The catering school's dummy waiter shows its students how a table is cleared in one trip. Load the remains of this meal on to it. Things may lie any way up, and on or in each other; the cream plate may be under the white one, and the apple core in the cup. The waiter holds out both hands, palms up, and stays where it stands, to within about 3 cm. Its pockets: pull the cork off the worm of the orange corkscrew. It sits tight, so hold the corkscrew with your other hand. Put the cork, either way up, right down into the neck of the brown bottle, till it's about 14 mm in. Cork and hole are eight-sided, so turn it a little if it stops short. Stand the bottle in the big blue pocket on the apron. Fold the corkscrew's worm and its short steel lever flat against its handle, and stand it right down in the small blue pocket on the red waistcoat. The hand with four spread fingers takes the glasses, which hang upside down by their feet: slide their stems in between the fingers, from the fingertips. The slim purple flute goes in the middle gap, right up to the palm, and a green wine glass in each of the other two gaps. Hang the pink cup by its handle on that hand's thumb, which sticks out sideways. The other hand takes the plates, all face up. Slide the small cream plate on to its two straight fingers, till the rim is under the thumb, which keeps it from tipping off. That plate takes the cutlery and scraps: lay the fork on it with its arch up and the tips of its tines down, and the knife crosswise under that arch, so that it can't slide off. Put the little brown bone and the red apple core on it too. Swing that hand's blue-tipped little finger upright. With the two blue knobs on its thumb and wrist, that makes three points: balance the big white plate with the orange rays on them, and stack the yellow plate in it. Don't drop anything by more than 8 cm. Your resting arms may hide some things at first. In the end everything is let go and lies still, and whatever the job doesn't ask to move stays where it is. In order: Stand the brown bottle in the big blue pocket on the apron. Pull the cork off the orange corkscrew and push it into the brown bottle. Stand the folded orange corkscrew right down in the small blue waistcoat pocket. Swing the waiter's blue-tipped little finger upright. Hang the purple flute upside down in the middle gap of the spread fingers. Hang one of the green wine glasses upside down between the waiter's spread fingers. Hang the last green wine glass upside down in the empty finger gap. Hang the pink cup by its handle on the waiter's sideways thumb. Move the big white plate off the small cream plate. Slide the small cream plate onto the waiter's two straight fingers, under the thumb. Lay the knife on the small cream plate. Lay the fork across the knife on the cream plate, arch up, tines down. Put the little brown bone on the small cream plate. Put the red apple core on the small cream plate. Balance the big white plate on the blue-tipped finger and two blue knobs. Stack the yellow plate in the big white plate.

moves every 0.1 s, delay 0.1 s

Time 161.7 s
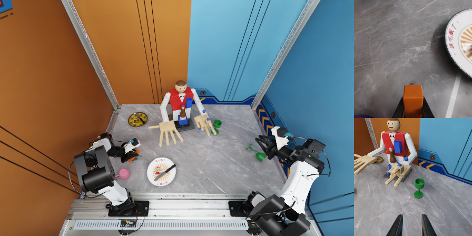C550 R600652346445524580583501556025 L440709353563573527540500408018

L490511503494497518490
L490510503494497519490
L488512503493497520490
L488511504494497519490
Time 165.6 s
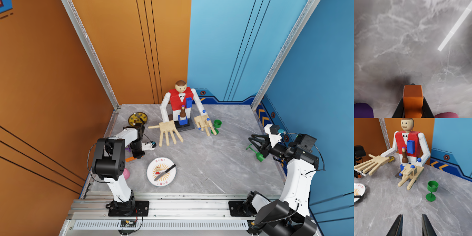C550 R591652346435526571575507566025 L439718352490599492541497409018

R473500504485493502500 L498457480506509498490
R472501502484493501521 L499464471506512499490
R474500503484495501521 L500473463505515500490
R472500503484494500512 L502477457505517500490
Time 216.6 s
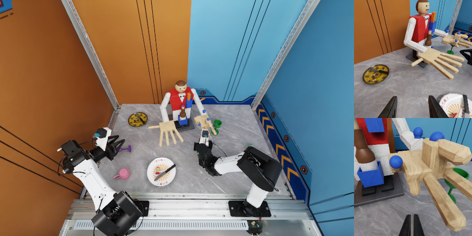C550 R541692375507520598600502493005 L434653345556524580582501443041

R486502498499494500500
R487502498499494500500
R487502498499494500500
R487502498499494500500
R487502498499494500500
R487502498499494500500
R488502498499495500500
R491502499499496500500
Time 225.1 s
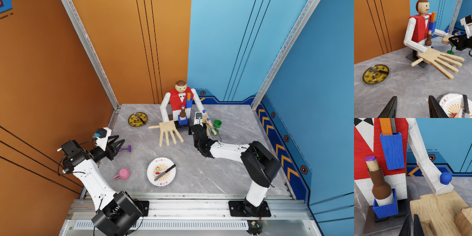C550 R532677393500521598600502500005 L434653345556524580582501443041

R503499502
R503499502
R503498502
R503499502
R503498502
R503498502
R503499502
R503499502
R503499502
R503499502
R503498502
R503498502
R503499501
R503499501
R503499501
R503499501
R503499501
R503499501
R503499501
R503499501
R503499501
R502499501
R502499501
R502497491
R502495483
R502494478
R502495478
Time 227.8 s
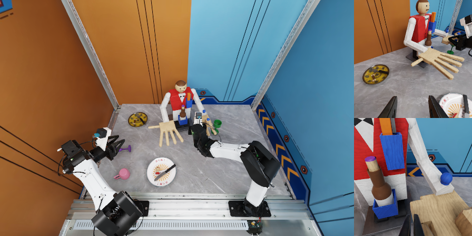C550 R532677392500521598600502499005 L434653345556524580582501443041

R503493478
R502494479
R501495478
R500495479
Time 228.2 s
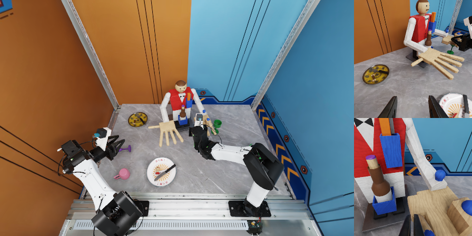C550 R533676389502521598600501497005 L434653345556524580582501443041

R499495480
R498495480
R497496480
R496496482
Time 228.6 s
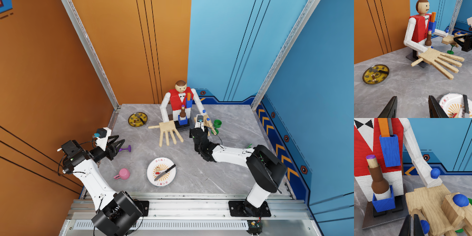C550 R534675386504520598600501496005 L434653345556524580582501443041

R496497485
R496498487
R496499488
R496499488
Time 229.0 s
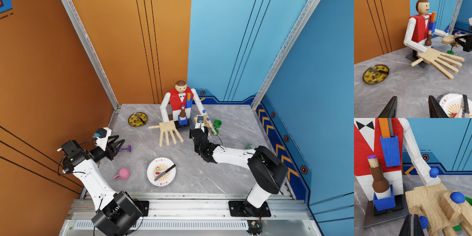C550 R534674385505520598600500495005 L434653345556524580582501443041

R496498488500497502500
R495498488500497502500
R495497489500497502500
R495496489500497502500
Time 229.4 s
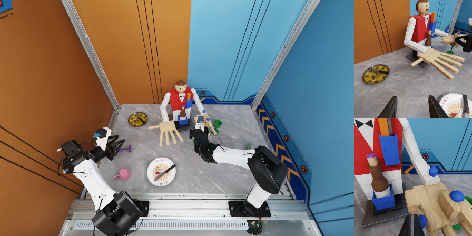C550 R534675384505521598600500495005 L434653345556524580582501443041

R495497489500497502500
R495497489500497502500
R495497489500497502500
R495497489500497502500
R495497489500497502500
R495497491500498502500
R497498494
R499501498
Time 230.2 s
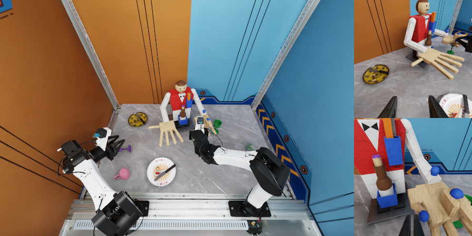C550 R533674382503520598600502497005 L434653345556524580582501443041

R500502499
hold
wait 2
R503502484500499499500
R505503470499499497500
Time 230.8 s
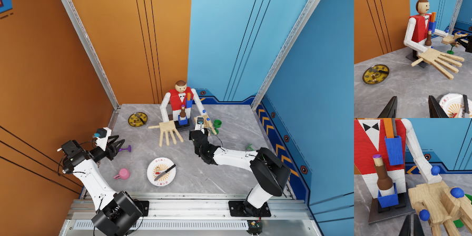C550 R533674382502521598600502497005 L434653345556524580582501443041

R505502472
R503510478
R503525483500502501500
R503534484
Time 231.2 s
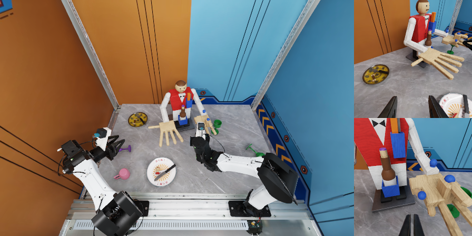C550 R534676372501521598600500499005 L434653345556524580582501443041

R505535488
R507532493502502503500
R510530495502502504500
R507522497503501504500
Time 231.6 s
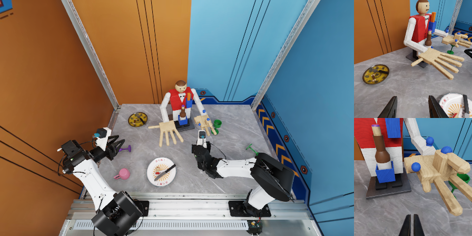C550 R537687367502523597600498498005 L434653345556524580582501443041

R502511506503501504500
R499504513503500504500
R498502516502500502500
R497502516
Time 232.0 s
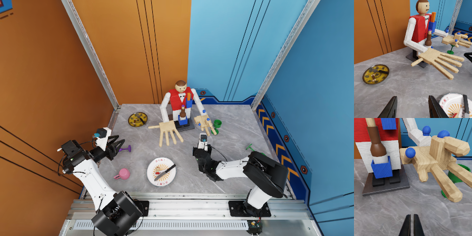C550 R538692367502522598600501497005 L434653345556524580582501443041

R494502515
R492501515
R492501516
R493501516
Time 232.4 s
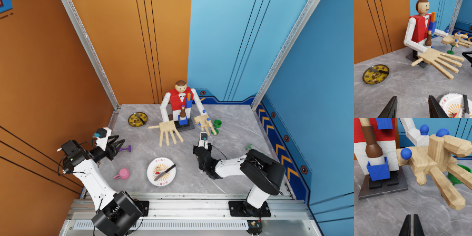C550 R539692370503521598600502496005 L434653345556524580582501443041

R493501513
R493501509
R493500507
R493500507
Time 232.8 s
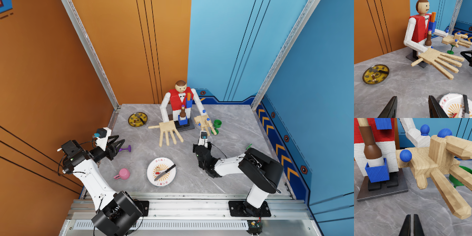C550 R539693372503521598600502496005 L434653345556524580582501443041

R493501507
R494501507
R494500507
R494500507
R494500507
R494501506
R494501507
R495501505
R496500505
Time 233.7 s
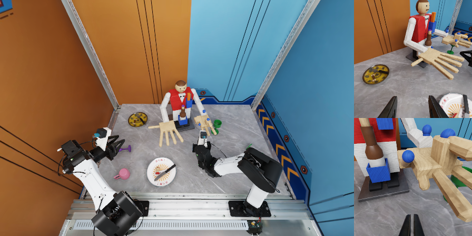C550 R538693373502521598600502497005 L434653345556524580582501443041

R496500504
R496500504
R496500504
R496500504
R496500504
R497500504
R499501502
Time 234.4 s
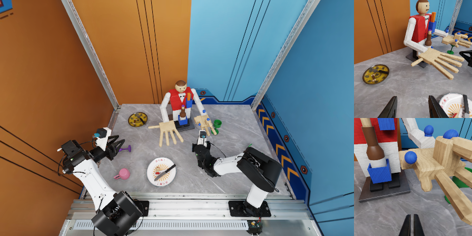C550 R537692373502521598600502498005 L434653345556524580582501443041

hold
hold
hold
R499500507
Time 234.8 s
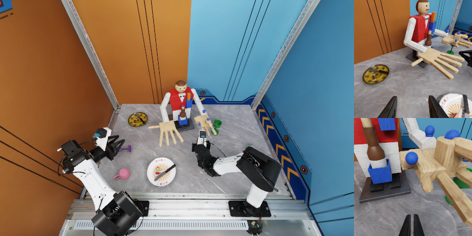C550 R537692374501521598600502498005 L434653345556524580582501443041

R498500514
R498499513
R497499512
R496499510
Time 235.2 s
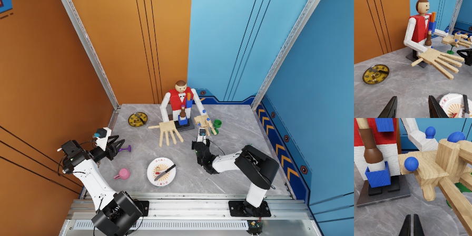C550 R537692377502520598600502497005 L434653345556524580582501443041

R496500511
R498501508
R499502507
R499502507
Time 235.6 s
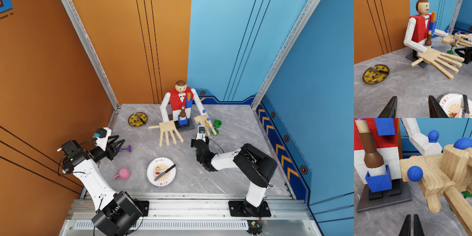C550 R536691380502520598600503498005 L434653345556524580582501443041

R498502508
R498502508
R498503507
R499503504
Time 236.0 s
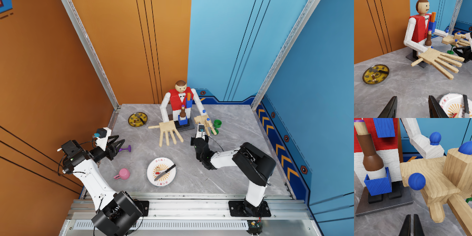C550 R536691383502519598600503498005 L434653345556524580582501443041

R499504502
R500504500
R500504500
R500504500
R500504500
R500504500
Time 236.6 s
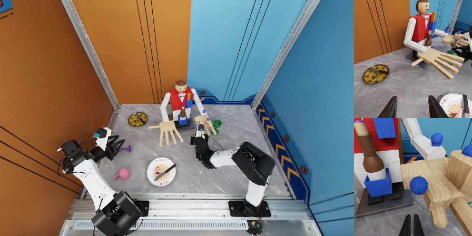C550 R536691384501519598600503498005 L434653345556524580582501443041

R500504499
R500503499
hold
hold
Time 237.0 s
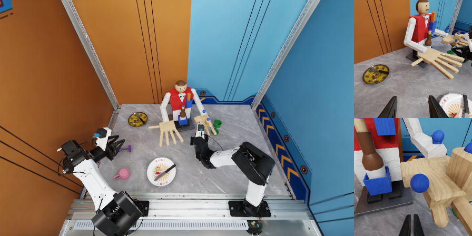C550 R536692384501521598600502498005 L434653345556524580582501443041

hold
R500497500
R500494500
R500492500
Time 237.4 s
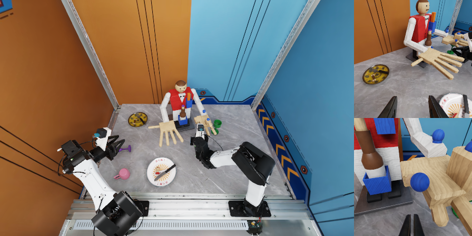C550 R536692384502521598600502498005 L434653345556524580582501443041

R500489500
R500485500
R500483499
R501480499502500503500
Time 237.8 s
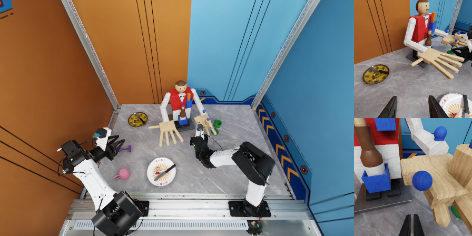C550 R535693384502523597600500498005 L434653345556524580582501443041

R501477499503500503500
R500477500503500503500
R500477500503500503500
R500477500502500503500
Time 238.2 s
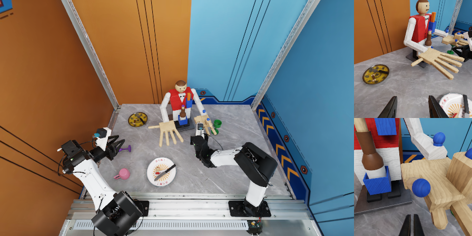C550 R535690384502523597600500498005 L434653345556524580582501443041

R501478499502500502500
R501477499503500503500
R501478499503500503500
R501479499502500502500
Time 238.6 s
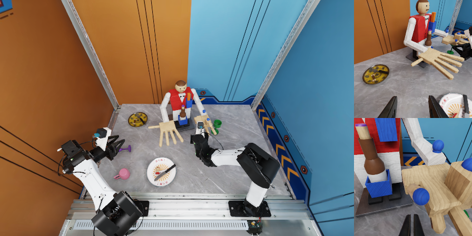C550 R535688384502523597600500498005 L434653345556524580582501443041

R500478500502500502500
R500477502502500503500
R501478502503500503500
R501479502502500503500
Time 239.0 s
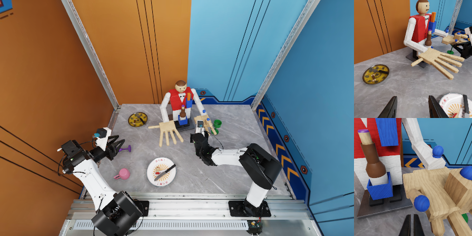C550 R535685385502523597600500498005 L434653345556524580582501443041

R501479502502500502500
R501479503502500502500
R500478504503500503500
R501479504503500503500
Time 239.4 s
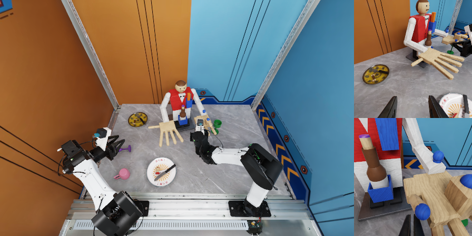C550 R535684386502523597600499498005 L434653345556524580582501443041

R500478505503500503500
R500476507504500504500
R499474508505501504500
R499473509505501505500
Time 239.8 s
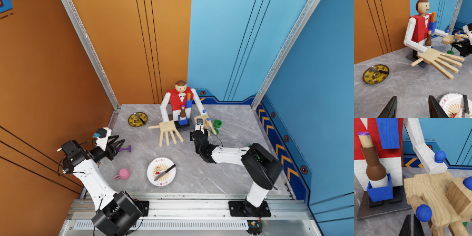C550 R535684386502525597600498499005 L434653345556524580582501443041

R499474510505501505500
R499476511505501505500
R499479510505501505500
R499481511505501504500
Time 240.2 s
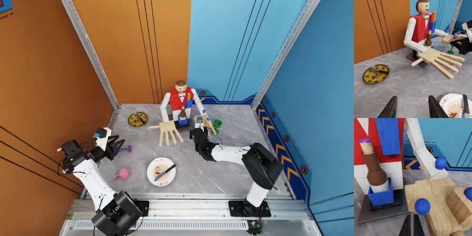C550 R534681388502525597600498499005 L434653345556524580582501443041

R499483512505501504500
R499484512505501504500
R501486513504501504500
R502487514504502503500
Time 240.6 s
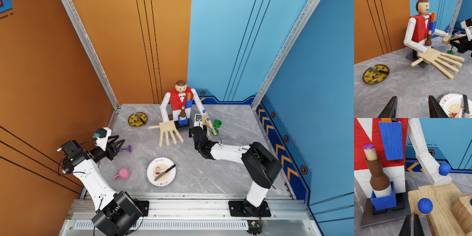C550 R532680390500524597600499500005 L434653345556524580582501443041

R503488513504502503500
R504491509503503502500
R505493505503503502500
R505493504503503502500
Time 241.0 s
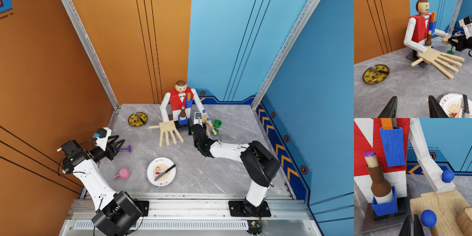C550 R532678393500523597600501500005 L434653345556524580582501443041

R505493503503503502500
R505493504503503502500
R506493503503503502500
R506493503503503502500
R505493503502503502500
R505493503502503502500
R505493503503503502500
R506493503502503502500
R506494503502503502500
R506494503502503502500
R506494503502502502500
R506494503502503501500
R506494503502503502500
R506494503502503502500
R506494503502503502500
R506494503502503501500
R506494503502503501500
R505494503502502501500
R505494503502503502500
R505494503502503502500
R506494503502503502500
R506494503502503501500
R505492493502502501500
R505491485502502501500
R505490479502503501500
R507490480502503501500
R507489481502503502500
R506491482502502502500
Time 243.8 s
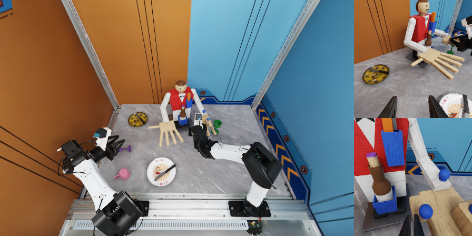C550 R532677390501522598600500499005 L434653345556524580582501443041

R505493481
R504493482
R504492483
R504493483
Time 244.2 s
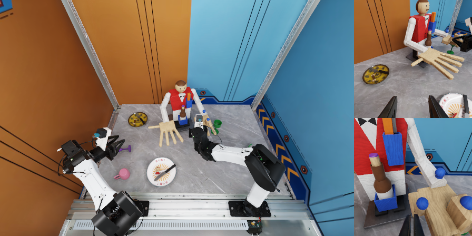C550 R533676387501521598600501499005 L434653345556524580582501443041

R504494482
R503495485
R504496488
R504497491
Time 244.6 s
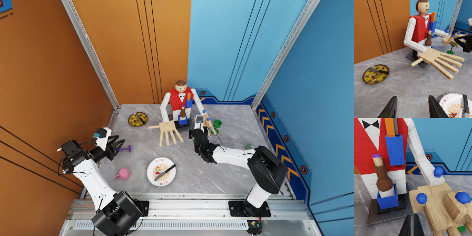C550 R532675384501521598600501498005 L434653345556524580582501443041

R504498491
R504497491
R504497491
R503497491
R503497492
R503497492
R503497492
R503497492
R503497492
R503496493
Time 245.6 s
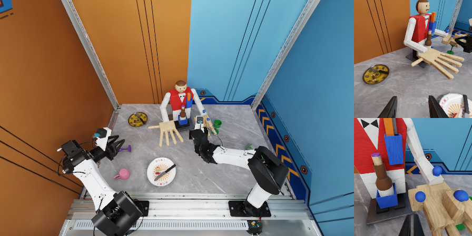C550 R533675384502521598600501498005 L434653345556524580582501443041

R502496496
R501499498
hold
R500502499
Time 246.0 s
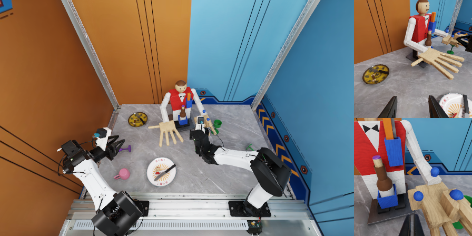C550 R533674382502520598600502498005 L434653345556524580582501443041

R500502499
R500502499
R500502499
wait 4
R502502504500498500500
R504504508500496500500
R505505510500495500500
R504503512501494501500
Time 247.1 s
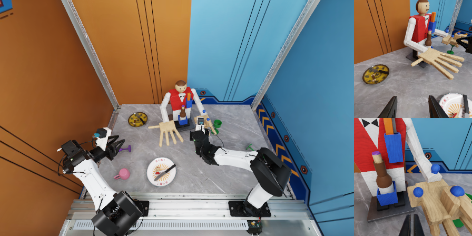C550 R534676382501521598600501499005 L434653345556524580582501443041

R501500511501493501500
R499500511501493501500
R498500510501493500500
R499501510502493500500
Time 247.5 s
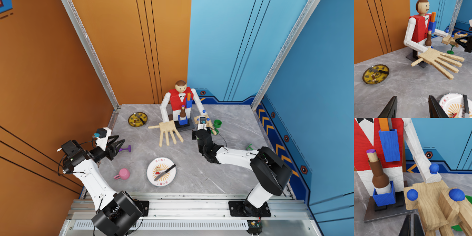C550 R536677385497522598600502502005 L434653345556524580582501443041

R499502509502494500500
R498501507501495500500
R496500505501496500500
R496501504501497500500
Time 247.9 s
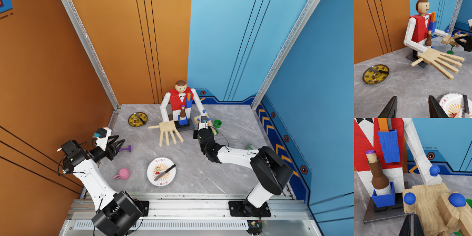C550 R537677386494522597600502506005 L434653345556524580582501443041

R497501504501497500500
R497500504
R497501504
R498501504
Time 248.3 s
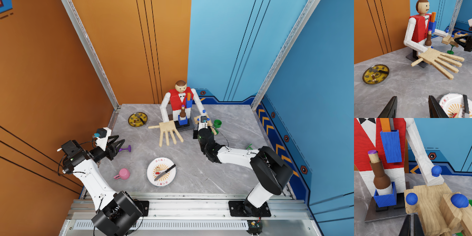C550 R536677386493521597600503507005 L434653345556524580582501443041

R498501504
R499501504
R499501504
R499501504
R499501504
R499501504
R499501504
R498503503
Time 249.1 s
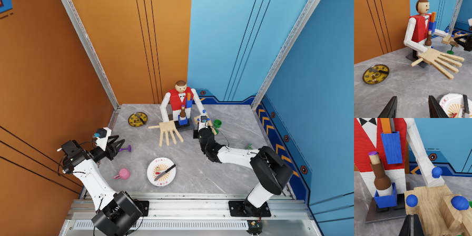C550 R536676387492521598600503508005 L434653345556524580582501443041

R498504502
R498505501
R499504501
R499504501
